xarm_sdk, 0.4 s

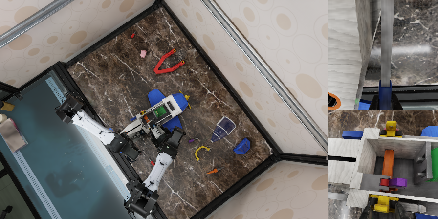R 266 -60 105, -9 71 -70, 100 5 -8, 27. L 109 -32 91, -1 2 -100, -8 -100 -2, 12. Camera 262 -157 1346, 9 12 -99, 81 -59 0
right.set_servo_cartesian([266.2, -59.6, 104.9, -173.1, -45.0, 87.9])
right.set_gripper_position(251)
left.set_servo_cartesian([108.8, -31.8, 91.4, -179.0, 0.7, -4.7])
left.set_gripper_position(107)

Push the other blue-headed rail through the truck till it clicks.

right.set_servo_cartesian([281.6, -59.8, 107.1, -177.7, -45.7, 89.6])
right.set_gripper_position(257)
left.set_servo_cartesian([109.9, -33.7, 94.4, -179.2, -0.5, -4.4])
left.set_gripper_position(0)
